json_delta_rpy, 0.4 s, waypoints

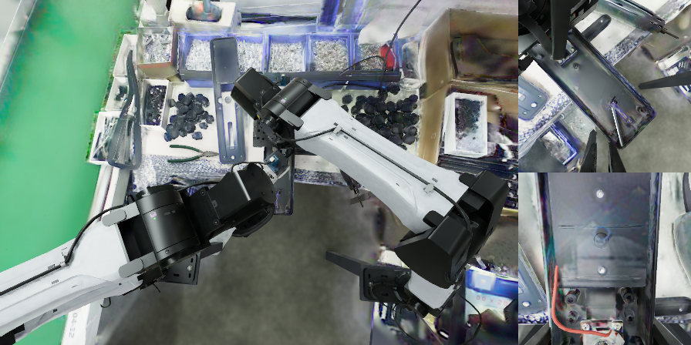R 332 17 101, 27 -1 -96, 0 -100 1, 74. L 175 55 164, 34 -35 -87, -69 -72 2, 13. Camera 106 28 639, 24 6 -97, 8 -100 -4

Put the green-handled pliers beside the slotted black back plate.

{"right": {"position": {"x": -0.7, "y": -6.8, "z": -24.8}, "rotation": {"roll": -1.8, "pitch": 10.1, "yaw": 1.6}, "grip": 0.35}, "left": {"position": {"x": 71.4, "y": 120.1, "z": -33.0}, "rotation": {"roll": 3.8, "pitch": 2.1, "yaw": -25.2}, "grip": 0.38}}
